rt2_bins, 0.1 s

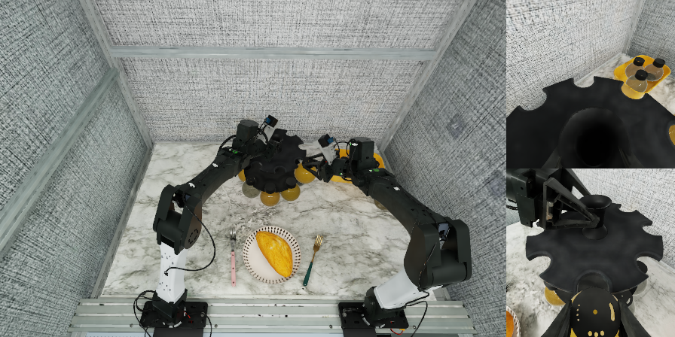R 430 -133 242, 55 72 -42, 79 -62 -3, 41. L 518 -15 252, 65 -65 -39, -71 -71 1, 38. Camera -126 66 888, 63 0 -77, 0 -100 0

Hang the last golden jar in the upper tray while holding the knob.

0 130 131 128 128 128 128 159 128 128 128 128 128 128 167
